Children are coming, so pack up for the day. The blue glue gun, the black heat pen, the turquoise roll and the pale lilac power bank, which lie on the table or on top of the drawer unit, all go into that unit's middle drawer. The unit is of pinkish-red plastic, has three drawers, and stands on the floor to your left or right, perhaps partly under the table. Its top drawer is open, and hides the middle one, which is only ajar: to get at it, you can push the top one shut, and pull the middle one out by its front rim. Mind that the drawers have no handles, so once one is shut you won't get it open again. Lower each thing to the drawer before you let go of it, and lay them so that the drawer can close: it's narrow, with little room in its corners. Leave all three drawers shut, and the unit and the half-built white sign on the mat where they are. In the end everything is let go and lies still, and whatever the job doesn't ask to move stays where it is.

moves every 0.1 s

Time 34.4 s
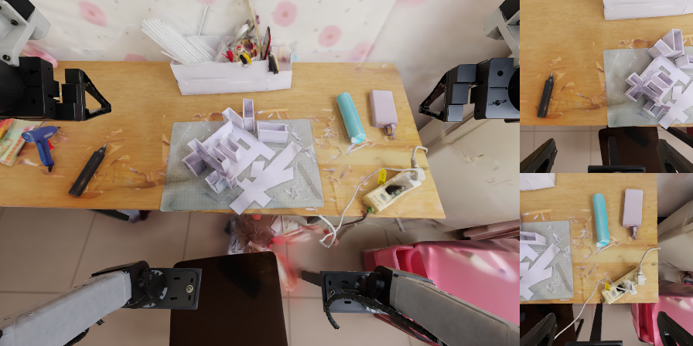C566 R576568309503589545600497499093 L430566309504589546600497496093

R507510492499500500460 L487506504500498500479
R514521483498499499460 L474511507500497500479
R519529475497499499460 L464517510500496500489
R511520481499497499476 L473515510
R510517483501495499485 L475514511501500500500
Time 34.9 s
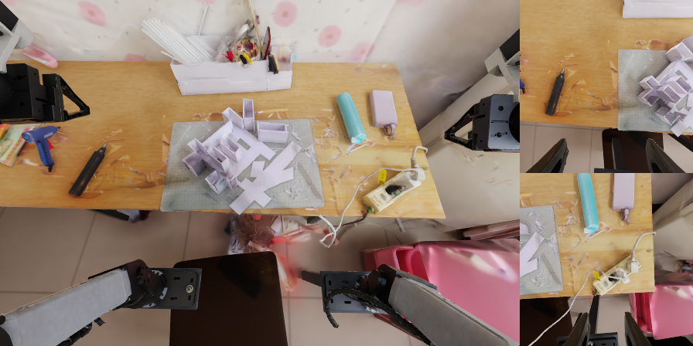C566 R583577302506591541600496495032 L419570311500589545600498504073

R512520483501494500500 L473513512502500500500
R515528478499494500500 L466516513502498499500
R510520484500494500500 L475514511
R508519485500493500500 L475514512501500499500
R510521484501493499500 L473513512502500499500
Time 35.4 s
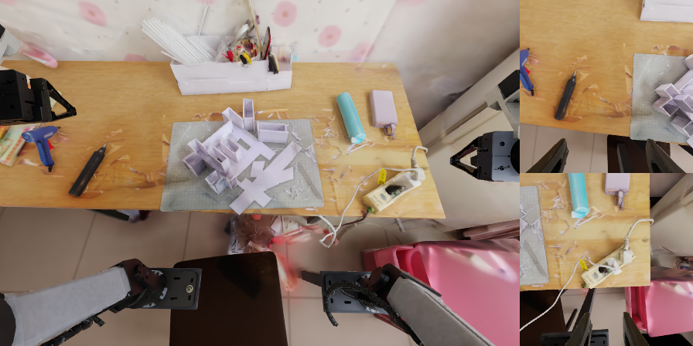C566 R590586294506592538600495496031 L407576314498589546600498509073

R513528478499494500500 L465516513502498499500
R508521483500494500500 L474513511
R508520485500492500500 L475514512502500500500
R510522484501492499500 L473514512502499500500
R513528478500493500500 L465517513502498499500
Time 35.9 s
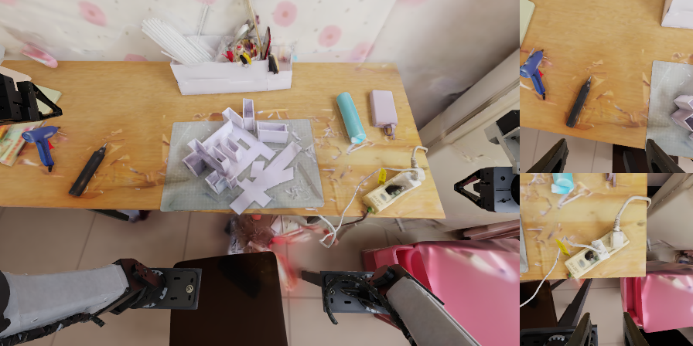C566 R597597285506594534600495497031 L394581318495589546599498514073

R508521484500494500500 L473515510
R508520486500492500500 L473513511502499499500
R509522485500492499500 L471509513503499500500
R513530479499494500500 L464511514503497500500
R508524484500494501500 L471508513503498501500
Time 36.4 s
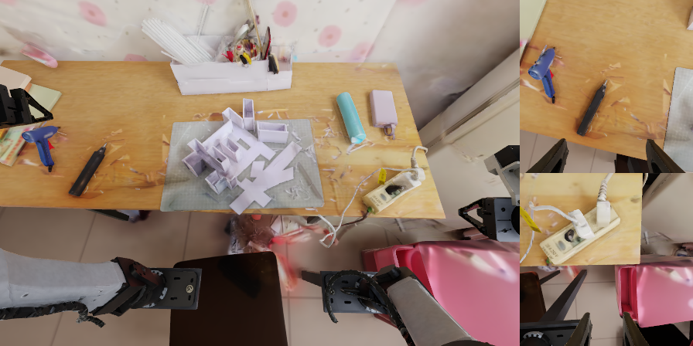C566 R604606276507595531600493498031 L381589321493589544598497520073

R508524486500493501500 L471508513503498501500
R511525485500492501500 L469506513503498501500
R513531481499493501500 L461509515503497501500
R508525486500494501500 L469508511503498500500
R508524487500493501500 L471510511502498500500
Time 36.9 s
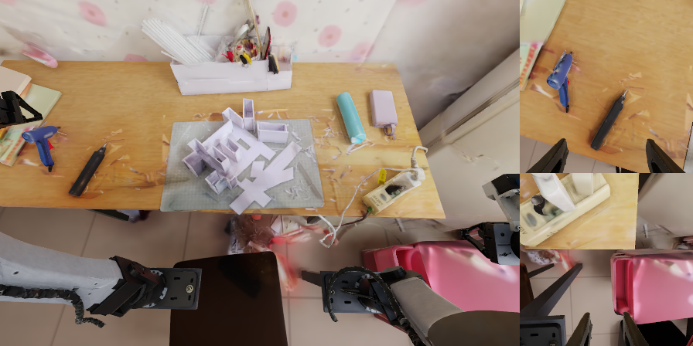C566 R611616268507596528600492501031 L369595325490589544597498526073

R510525485500493500500 L469509512503498500500
R513532480499494501500 L462510515503497501500
R508526485499495502500 L470509511503498500500
R508525486499494501500 L471511510502498500500
R511527484499495500500 L470511511502497500500
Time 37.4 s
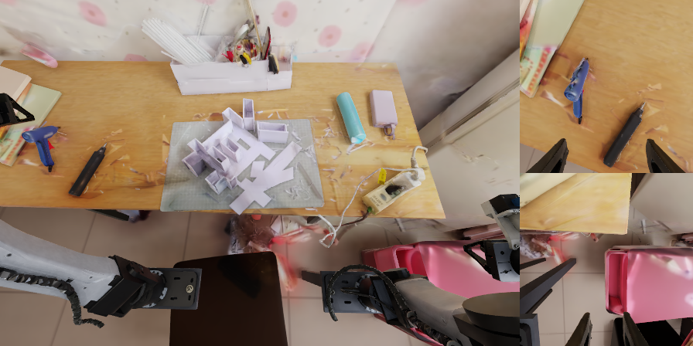C566 R618626261508596526599491504031 L357600329488589544595498530073

R512534479497496501500 L463513514503496500500
R507527483498496502500 L471512510502497500500
R508527485497495501500 L477519509
R509529483496496500500 L482524511501498499500
R510536479495497501500 L480530515
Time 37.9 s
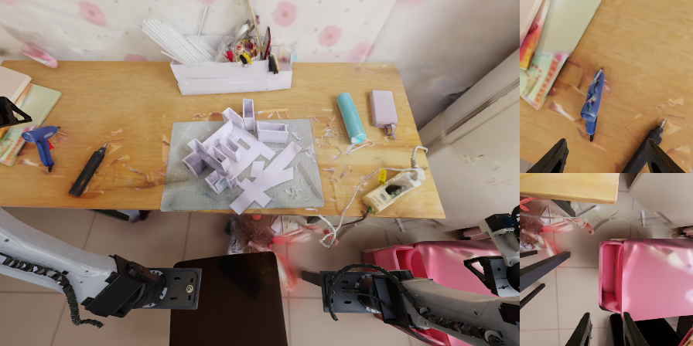C566 R624637253508597522599491505031 L347607333486589544594498533073

R505529484496497502500 L484525512
R506530485494497501500 L489514507
R506533486493498501500 L493501504503498501500
R505539484491499502500 L495496503503498501500
R502533485493499503500 L496497501
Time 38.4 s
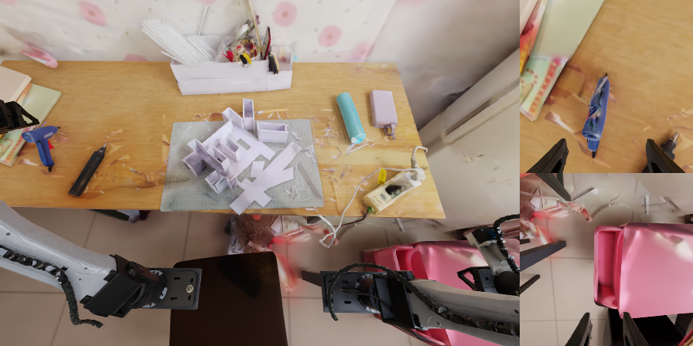C566 R629649247507599514599492507031 L344613336485588545594499534073

R501528488492500502500 L498498500
R500524491492500502500
R496525493492500503500
R493523494493501504500
R491520497495501504500
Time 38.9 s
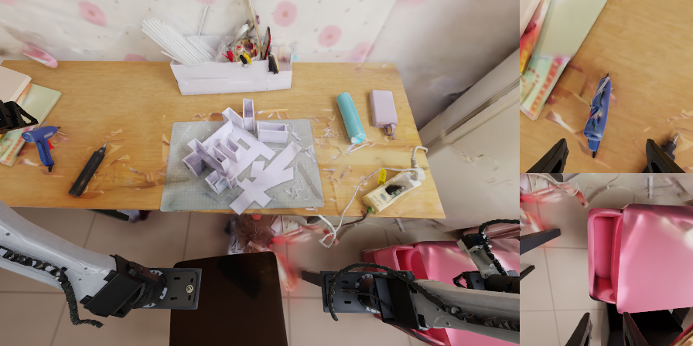C566 R632658242509600505599491507031 L344613336485588545594498535073

R491516498496501504500
R490515499496501504500
R489514500496501505500
R488515500497501505500
R488515499497501506500
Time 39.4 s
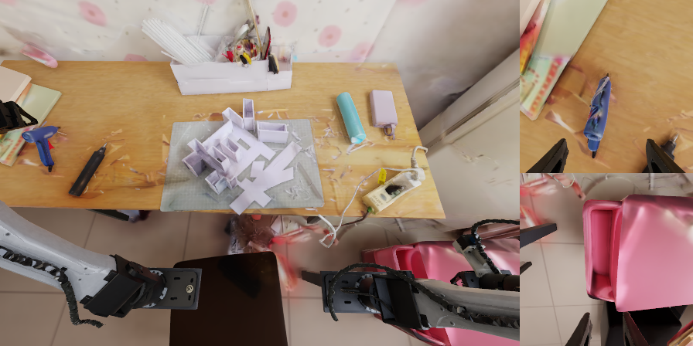C566 R634662241510600500599490507031 L344613336485588545594498535073

R487512500498501505500
R487509501498500505500
R487505502499500505500
R486505502500500506500
R485505502500500506500
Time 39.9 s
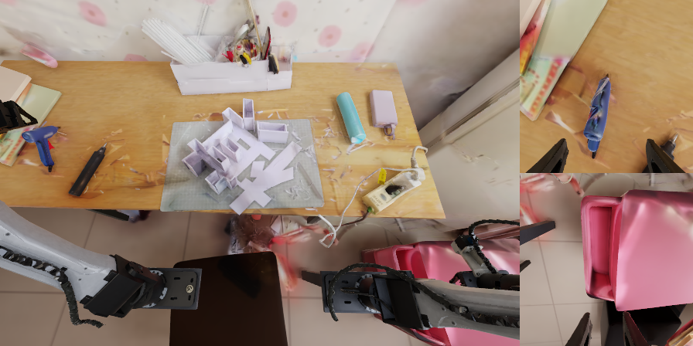C566 R634663241510599498599490507031 L344613336485588546594498535073

R485505502500500506500
R485505502500500506500
R487504501500500505500
R490503501500500504500
R495501500
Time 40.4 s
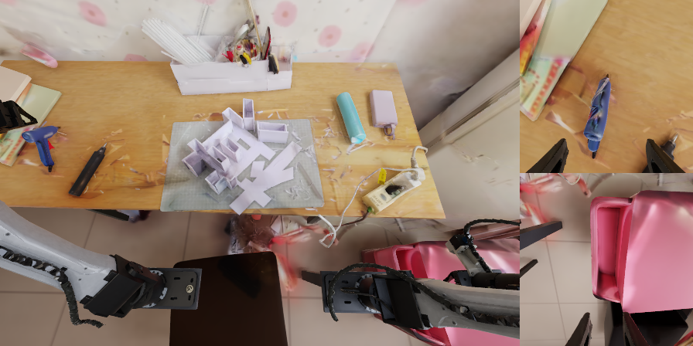C566 R631664241506600498600495506031 L344612336485588546594498535073

hold
hold
hold
hold
hold
R493511495500500502480
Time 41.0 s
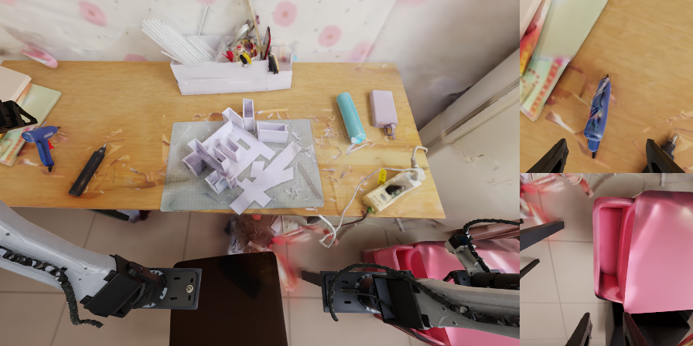C566 R630665241504600498600496507026 L344612336485588546594498535073

R485522489500500505480
R478532484500500508489
R483526485500500505500
R488525485500499503500
R490526485500498502500
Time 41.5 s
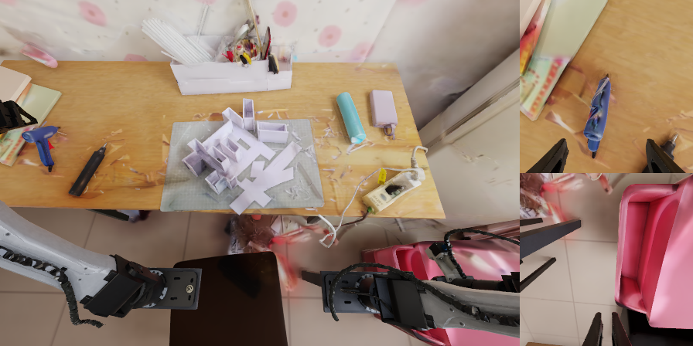C566 R620675237492600498600508505011 L344612336485588546594497535073

R486532482500498504500
R488526485500498503500
R490527485499498502500
R492529484499497501500
R489535482499498503500
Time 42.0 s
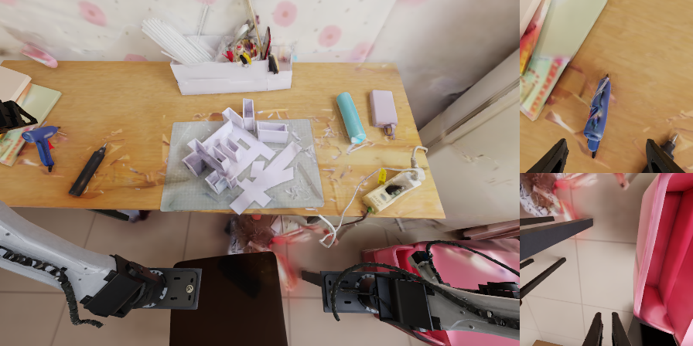C566 R611687232482598499598518504011 L344612336485588546594497535073

R493527485
R502529488499497498500
R507533489498497496500
R506538490499498496500
R506541491499498495500
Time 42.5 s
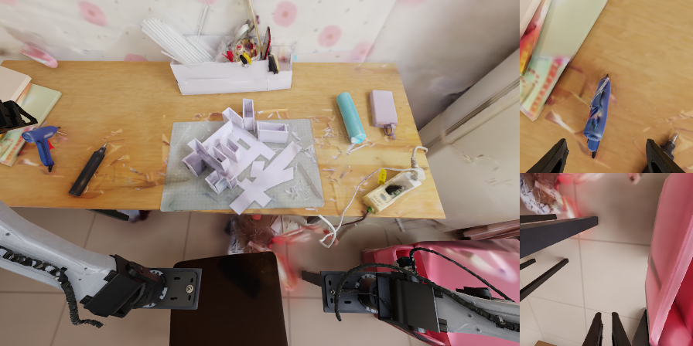C566 R608701229479598499598521504011 L344612336485588546594497535073

R511542493499498493500
R513538494499498492500
R515539495499498492500
R515540495499499492500
R514538495499499492500
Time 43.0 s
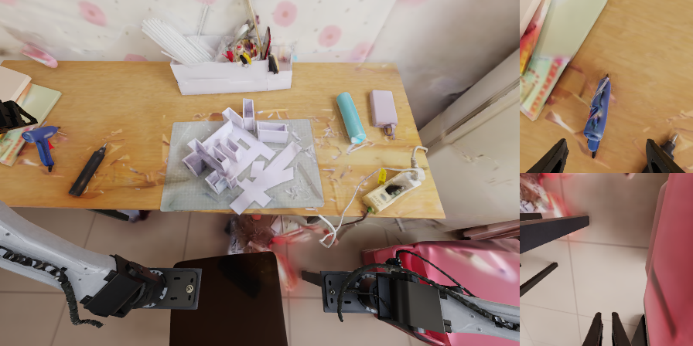C566 R609718228483599498598517505011 L344612336485588546594497535073

R510523496499499494500
R508509497499499495500
R524502497500499488524
R536502498500499481524
R545502499501499476539
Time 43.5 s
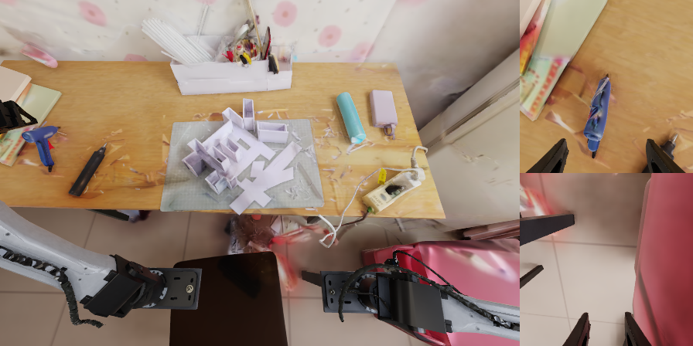C566 R614722228493600497600507505040 L344612336485588546594497535073

R548502501502499473526
R556503501502499469514
R561502501502499467500
R550499500502499473500
R547497500502499476500
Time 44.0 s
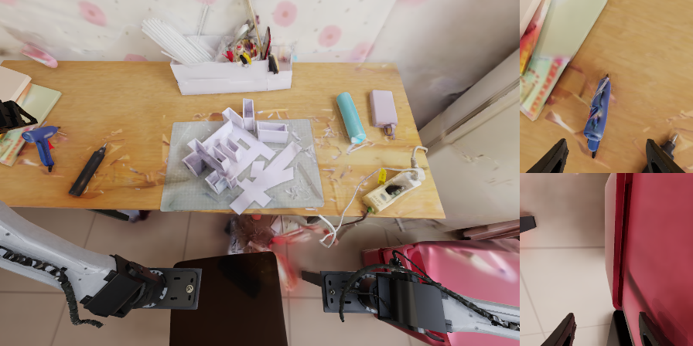C566 R625725228517599498598483505059 L344612336485588546594497535073

R546495500502499478500
R546495500501499478500
R543494499501499480500
R539493499501500483500
R536493499501500485500
